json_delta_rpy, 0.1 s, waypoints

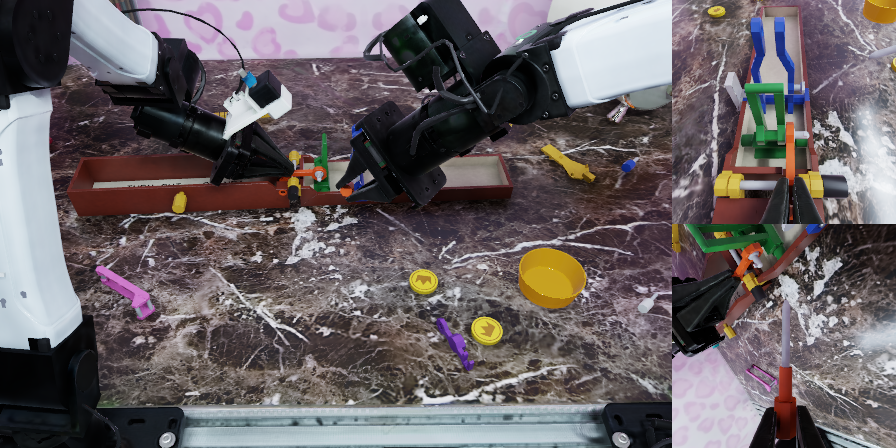R 240 36 124, 23 63 -74, -51 -57 -64, 12. L 359 124 55, 2 -85 -52, -100 -3 1, 5. Camera -219 45 540, 70 1 -72, 0 -100 -2

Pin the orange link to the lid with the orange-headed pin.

{"right": {"position": {"x": 0.2, "y": 18.6, "z": 28.0}, "rotation": {"roll": -6.8, "pitch": -8.4, "yaw": 5.1}, "grip": 0.06}, "left": {"position": {"x": -0.3, "y": -0.9, "z": 0.0}, "rotation": {"roll": 0.4, "pitch": 0.2, "yaw": 0.0}, "grip": 0.00}}
